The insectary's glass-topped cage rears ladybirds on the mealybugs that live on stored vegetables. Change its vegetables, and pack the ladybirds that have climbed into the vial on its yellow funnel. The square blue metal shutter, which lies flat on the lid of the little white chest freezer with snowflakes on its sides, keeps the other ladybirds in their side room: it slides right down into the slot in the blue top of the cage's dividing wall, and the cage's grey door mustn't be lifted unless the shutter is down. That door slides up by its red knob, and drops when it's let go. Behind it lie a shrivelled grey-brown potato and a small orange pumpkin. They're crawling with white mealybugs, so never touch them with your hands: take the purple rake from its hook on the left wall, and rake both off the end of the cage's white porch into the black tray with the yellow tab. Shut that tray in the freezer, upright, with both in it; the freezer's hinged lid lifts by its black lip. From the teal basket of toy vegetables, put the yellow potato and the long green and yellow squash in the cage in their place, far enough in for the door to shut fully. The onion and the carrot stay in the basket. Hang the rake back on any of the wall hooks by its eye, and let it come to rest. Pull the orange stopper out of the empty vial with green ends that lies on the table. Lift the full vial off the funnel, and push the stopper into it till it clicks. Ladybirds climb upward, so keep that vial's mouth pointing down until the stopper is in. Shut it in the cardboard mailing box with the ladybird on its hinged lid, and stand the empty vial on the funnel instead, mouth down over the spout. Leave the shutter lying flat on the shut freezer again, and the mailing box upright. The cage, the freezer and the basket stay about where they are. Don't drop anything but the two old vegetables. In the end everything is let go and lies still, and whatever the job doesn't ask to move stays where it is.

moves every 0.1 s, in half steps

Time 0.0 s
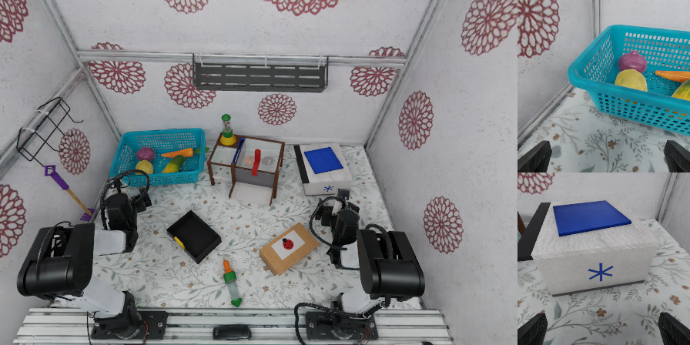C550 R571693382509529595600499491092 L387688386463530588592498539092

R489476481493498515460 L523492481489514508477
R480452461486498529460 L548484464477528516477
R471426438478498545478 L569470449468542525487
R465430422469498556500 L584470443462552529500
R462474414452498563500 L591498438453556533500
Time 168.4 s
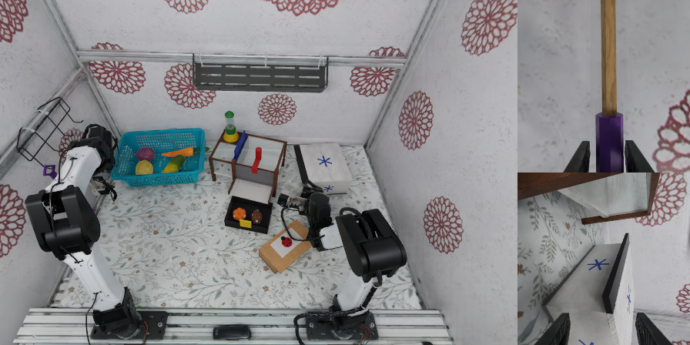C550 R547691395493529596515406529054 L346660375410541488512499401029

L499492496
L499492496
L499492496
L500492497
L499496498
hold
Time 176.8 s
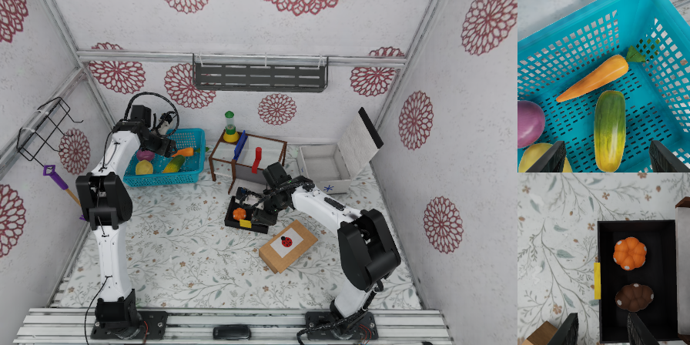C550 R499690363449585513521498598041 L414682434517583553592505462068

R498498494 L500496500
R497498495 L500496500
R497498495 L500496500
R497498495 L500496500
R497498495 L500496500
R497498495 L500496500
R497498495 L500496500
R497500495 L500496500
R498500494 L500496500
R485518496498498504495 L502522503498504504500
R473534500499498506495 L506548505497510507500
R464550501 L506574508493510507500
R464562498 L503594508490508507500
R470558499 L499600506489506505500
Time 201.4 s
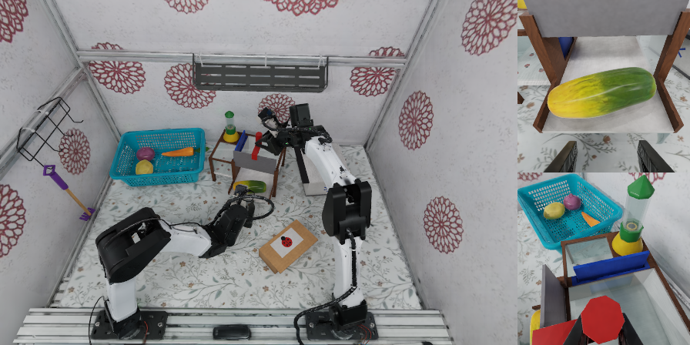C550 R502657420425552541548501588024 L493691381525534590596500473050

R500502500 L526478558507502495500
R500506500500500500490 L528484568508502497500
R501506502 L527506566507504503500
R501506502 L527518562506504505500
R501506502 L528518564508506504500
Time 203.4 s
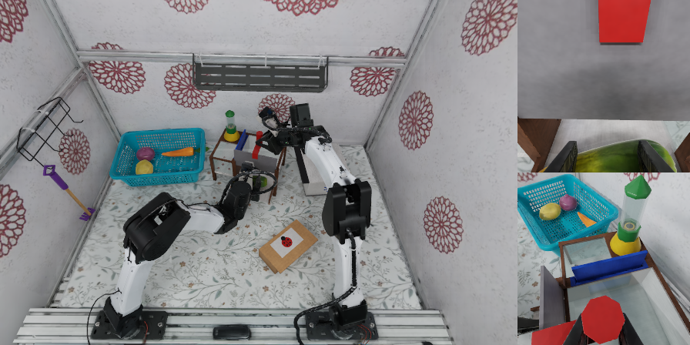C550 R502657421426552542550500587024 L497686403526522594597500474050

R496506491 L478502427479502508500
R497506492 L478490427476502507500
R497506492 L476482428474500508500
R497506492 L458476447475496510539
R497506492 L436486465473490514539
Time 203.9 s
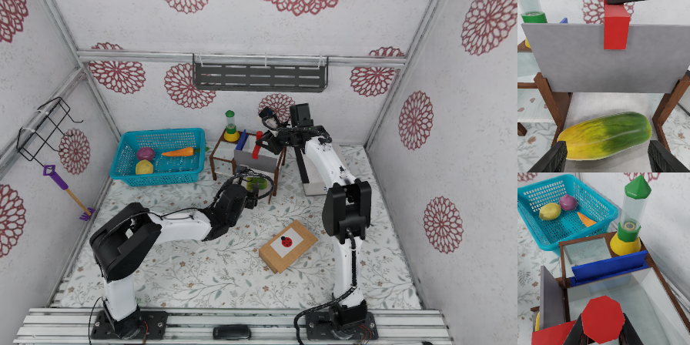C550 R502657421426552542550500587024 L493678390526531591596498473077

R497506492 L422502477471488518521
R497506492 L413510498471484518500
R497506492 L407514514474482518500
R497506492 L406512527477482516500
R497506492 L436508521482488513500
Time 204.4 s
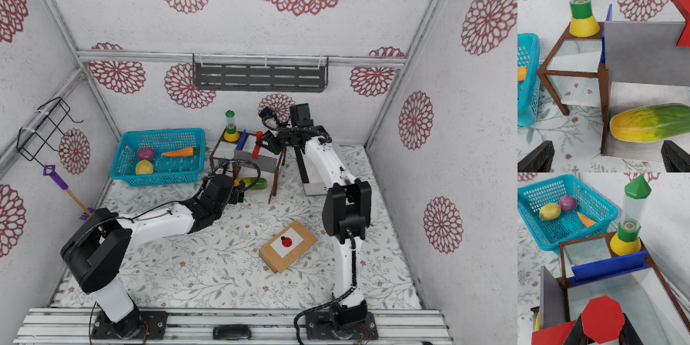C550 R502658421426552542550500587024 L476676391512544589599503485088

R497506492 L443496523484490509500
R497504492 L441490524486490508500
R497502492 L426486530486488508500
R497500492 L437488525487490506500
R497500492 L440490523486490508500
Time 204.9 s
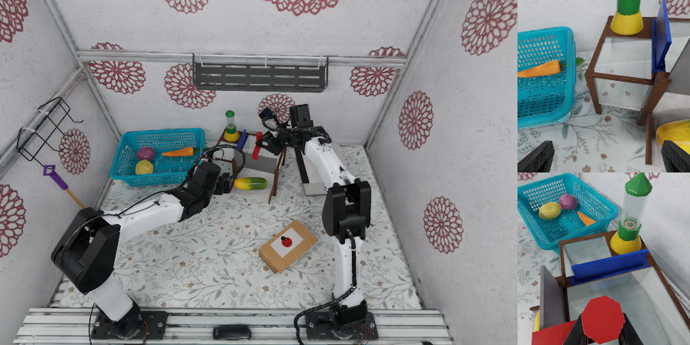C550 R502658421426552542550500587024 L462674396502550587600506495088

R497500492 L438494524483490507500
R497500492 L426494527483488507500
R497500492 L437496522486490508500
R497498492 L439502521483492507500
R497498492 L438504524481492508500
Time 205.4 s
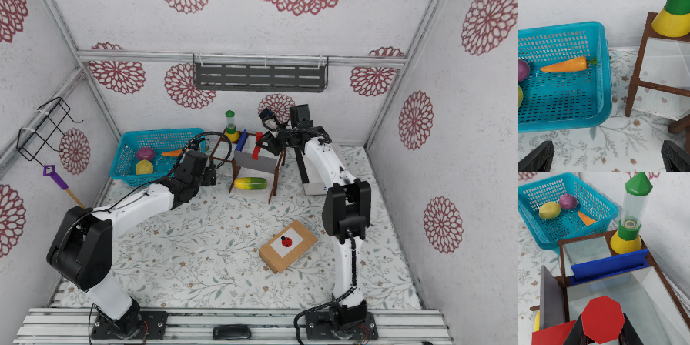C550 R502658421426552542550500587024 L449672401492555583600508505088

R497498492 L428502529480490507500
R497498492 L437510525481492508500
R497498492 L440524523479492508500
R497498492 L438532524474492508500
R497498492 L428530529474490508500
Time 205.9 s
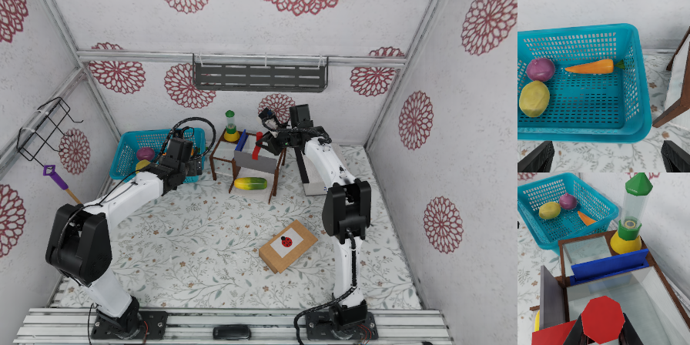C550 R502658421426552542550500587024 L435669407483560578598510514088

R498498494 L437526525477492506500
R498498494 L437526522477492506500
R498498494 L437528522476492505500
R498498494 L428528529473490504500
R498498494 L437528522476490505500
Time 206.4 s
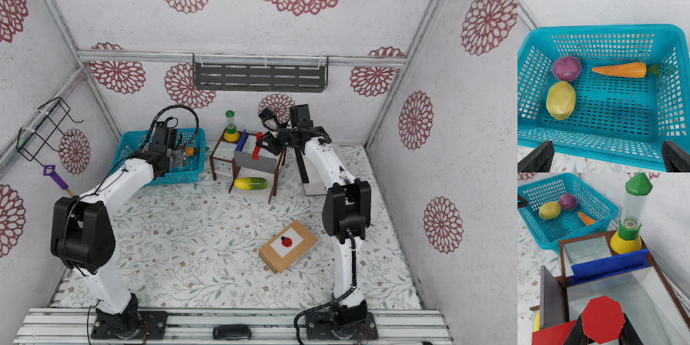C550 R502658421426552542550500587024 L419668413474565572596513524088

R498498494 L438530519475490503500
R498498494 L437534518474492501500
R498498494 L426532523474488501500
R498498494 L436534516476490500500
R498498494 L436536516474490501500
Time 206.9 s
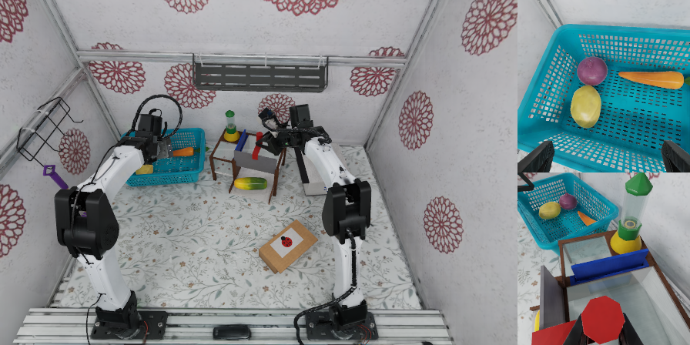C550 R502658421426552542550500587024 L405668418466569564593515533088

R498498494 L436538516473490500500
R498498494 L426536523472488498500
R498498494 L439540511474492498500
R498498494 L441546507473492497500
R498498494 L449548504473492497500
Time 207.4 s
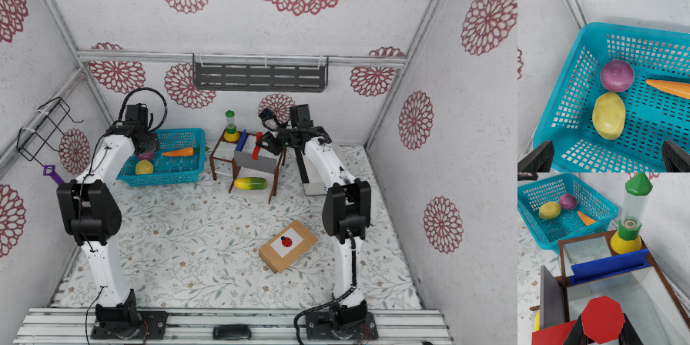C550 R502658421426552542550500587024 L392668423461574555590517541088

R498498494 L448544512475492496500
R498498494 L462546505478494496500
R498498494 L469556498478496496500
R498498494 L479558498479498495500
R498498494 L484558502482498495500
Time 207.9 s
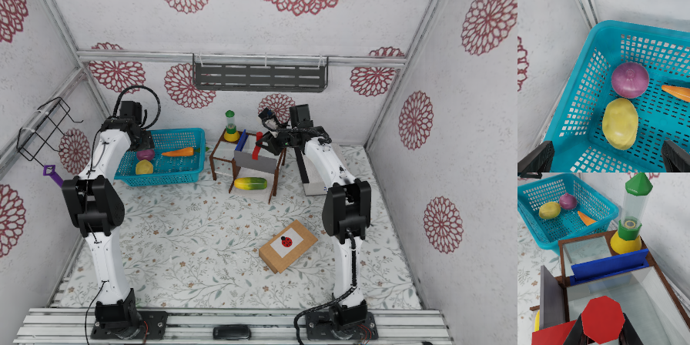C550 R502658421426552542550500587024 L385671426459577549588518544088

R498498494 L483556504483498497500
R498498494 L487550499485498496500
R498498494 L490546500488500496500
R498498494 L494546499488500496500
R498498494 L497548500488500496500
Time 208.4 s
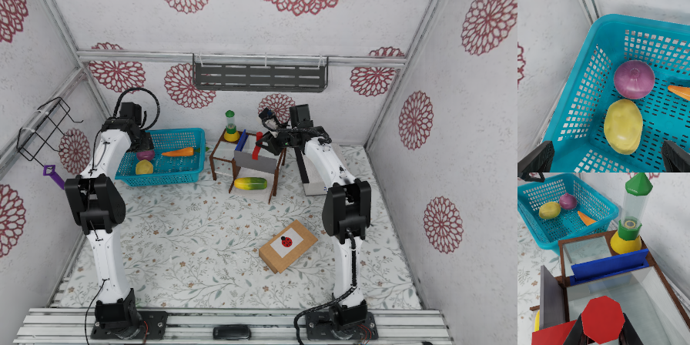C550 R502658421426552542550500587024 L384674426459578547587519545088

R498498494 L498554501488500496500
R498498494 L498552501489500498500
R498498494 L497546500490500497500
R498498494 L497544500490500497500
R498498494 L498542497490500497500
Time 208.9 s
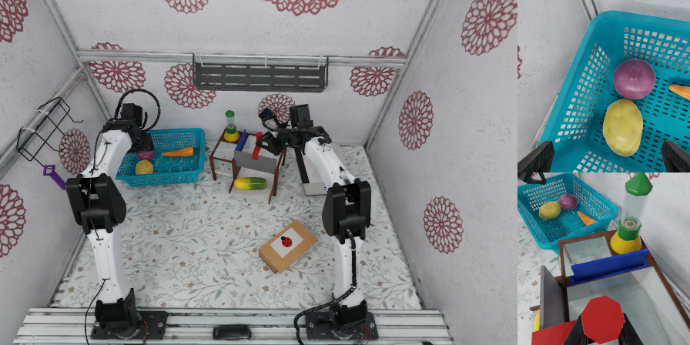C550 R502658421426552542550500587024 L384676427459578547587519544088

R498498494 L498542497490500497500
R498498494 L498542497489500498500
R498498494 L498538497490500497500
R498498494 L498536497490500497500
R498498494 L498536497490500497500
R498498494 L498536497490500497500
R498498494 L498536497490500497500
R498498494 L498536497490500497500
R498498494 L498536497490500497500
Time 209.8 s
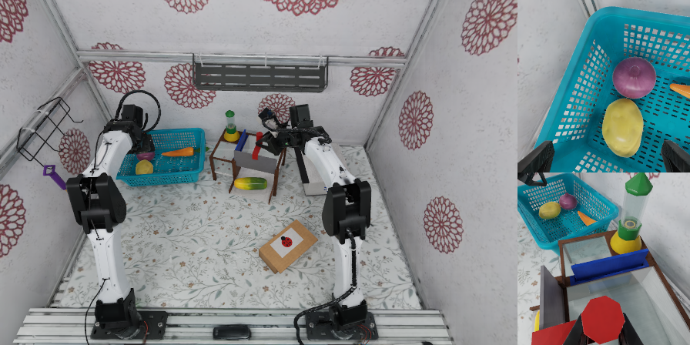C550 R502658421426552542549500587024 L384677427459579546588519544088

R498498494 L498530497492500499500
R498498494 L499516496494500499500
R498498494 L500502497
R498498494 L502494496
R498498494 L502496496
R498498494 L500494497
R498498494 L500494497
R498498494 L500494497
R498498494 L500494497
R498498494 L500494497
R498498494 L502494499
R498498494 L502494499
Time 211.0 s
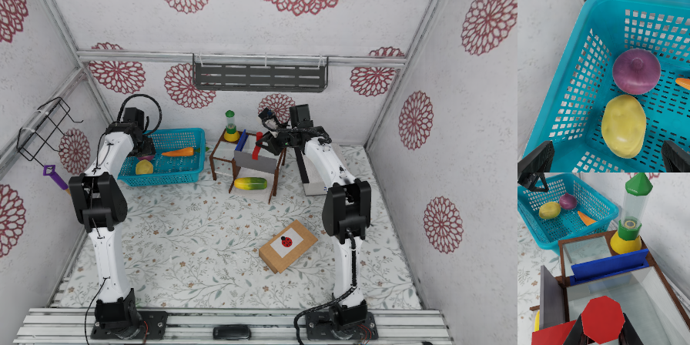C550 R502658421426552542549500587024 L383682426460581543588520544088

R499500496 L503470480
R500500500500500500490 L505446462
L504440458
L528424453507508503477
L551414454515512504477
L571416455518518505487
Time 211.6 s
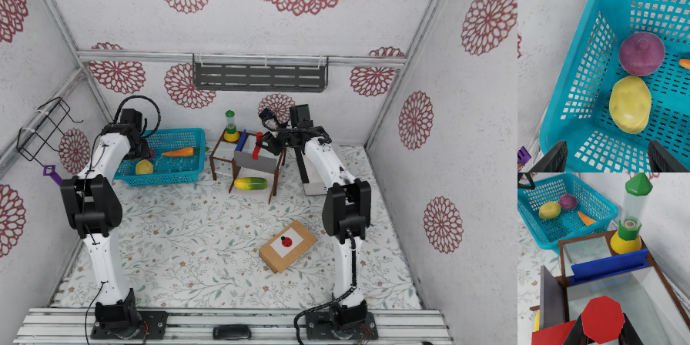C550 R502658421426552542549500587024 L386678418461582541588521542066

L560426477520516503500
L566440485522518504500
L569456483522518504500
L581466470521520505500
L569454483523516505500
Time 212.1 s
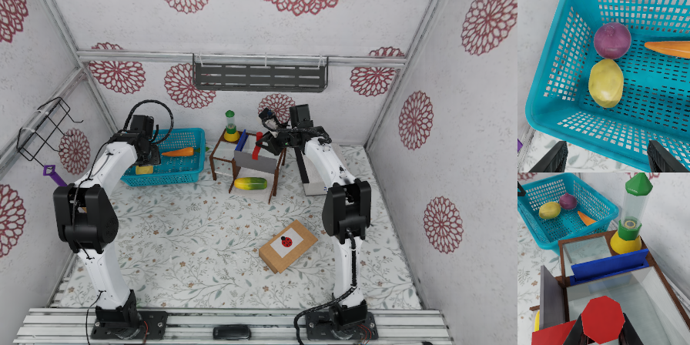C550 R502658421426552542549500587024 L400675411465580549592520533066

L571446486528518505500
L568450486530516504500
L575460474528518505500
L562458483525514504500
L566458485527514503500
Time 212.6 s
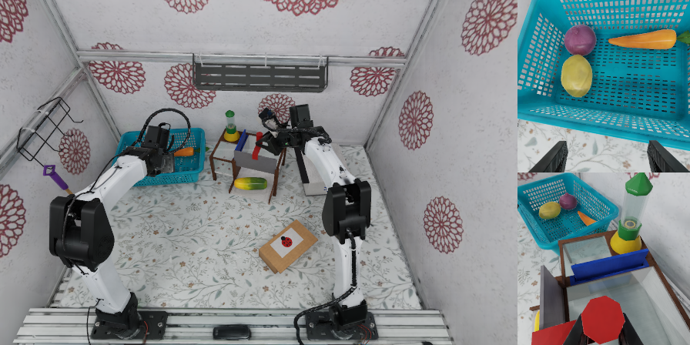C550 R502658421426552542549500587024 L414674406472575560596518523066

L567460484527514500500
L575470474527514500500
L564466479524512500500
L564464484528512498500
L566466483529512496500
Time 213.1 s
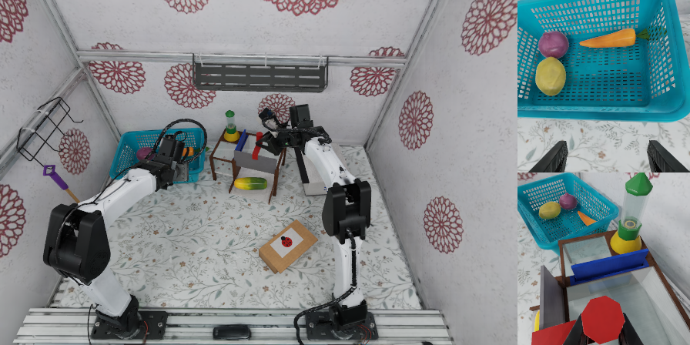C550 R502658421426552542549500587024 L428675401479570568598516513066

L575474474528514495500
L564470479527510496500
L566470483527510493500
L565472481527510493500
L573478475527512493500
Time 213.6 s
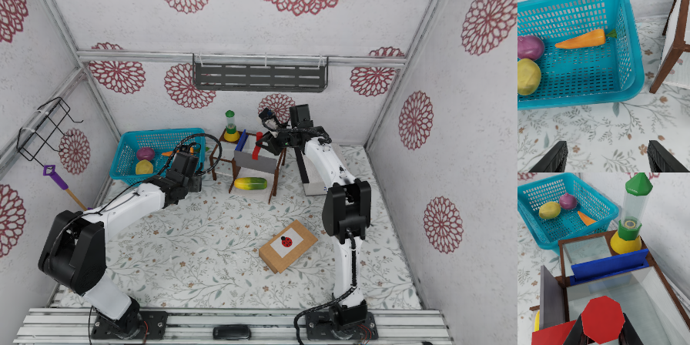C550 R502658421426552542549500587024 L440678395486566574599515506066

L562474481524510493500
L563474482526510492500
L565478481526510489500
L572484474528512488500
L562480481524510488500
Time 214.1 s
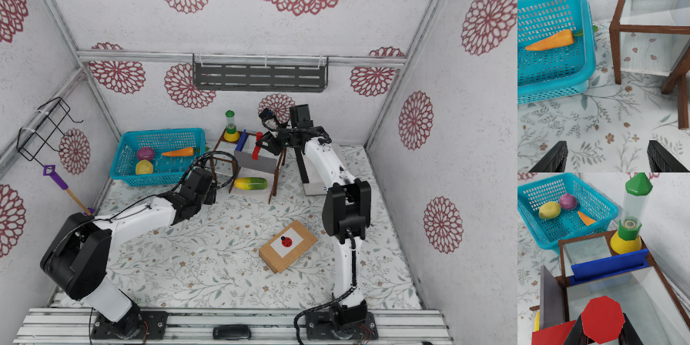C550 R502658421426552542549500587024 L455683388497561579599513494066

L563478482525510487500
L564480484525508487500
L573496475524510485500
L564498479519510489500
L562506481518510487500
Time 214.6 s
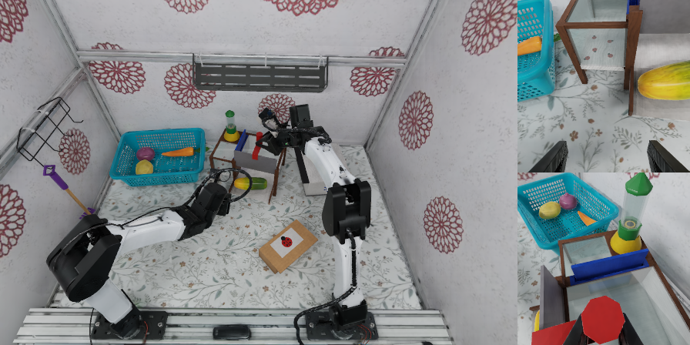C550 R502658421426552542549500587024 L468685383507554584599509486066

L565510481518510487500
L573516475520510486500
L562508481518508487500
L559508480517508486500
L561508482518508485500
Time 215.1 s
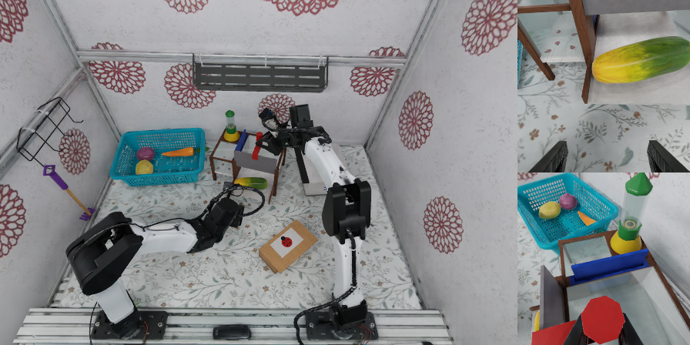C550 R502658421426552542549500587024 L481692378517549585597505477066

L556510482518508485500
L559508500517508486500
L554496518517506486500
L544482528517502486500
L538468537517502486500
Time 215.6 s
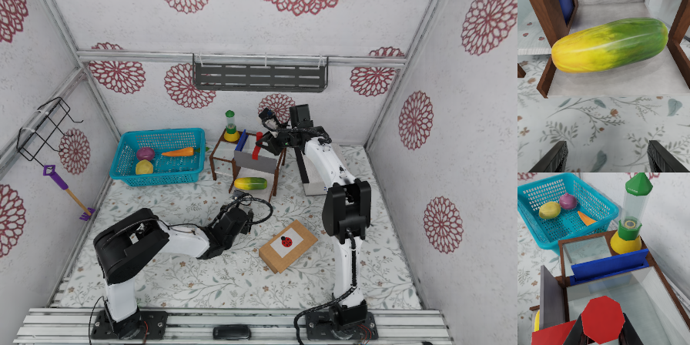C550 R502658421426552542549500587024 L489700377523546586596503473066

L530460540516502488500
L524462542516502491500
L517470532514502492500
L516474526511502495500
L516474523511502495500
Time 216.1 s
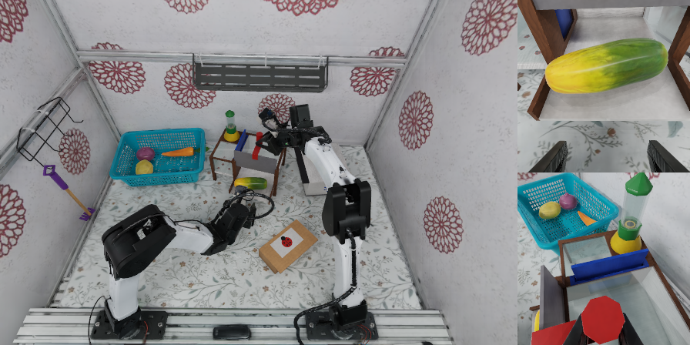C550 R502658421426552542549500587024 L491699382524542588596501473066

L518472526511502495500
L516472523511502495500
L510480515509502496500
L506484508507502495500
L506482505505502497500
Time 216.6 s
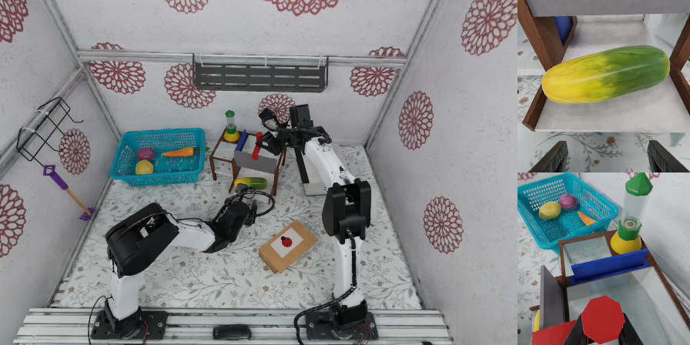C550 R502658421426552542549500587024 L492698385524540588596501474066

L506482505505502497500
L506482505505502497500
L506482505505502497500
L506482505505502497500
L505482504506502498500
L507482503506502498500
L505482504506502498500
L505482504505502497500
L505482504505502497500
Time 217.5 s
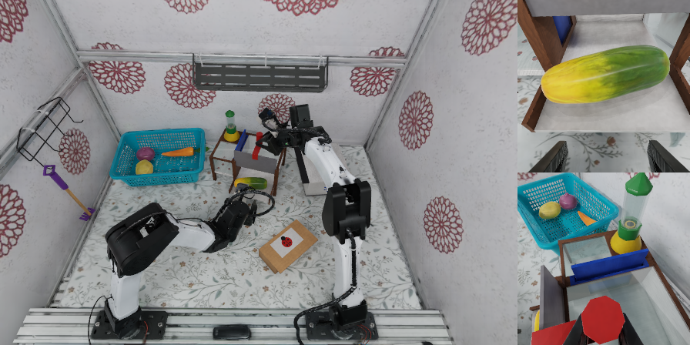C550 R502658421426552542549500587024 L492698385524541588596501473066

L505482504505502497500
L505482504507500495500
L505482504507500495500
L505482504505500497500
L505484504505500497500
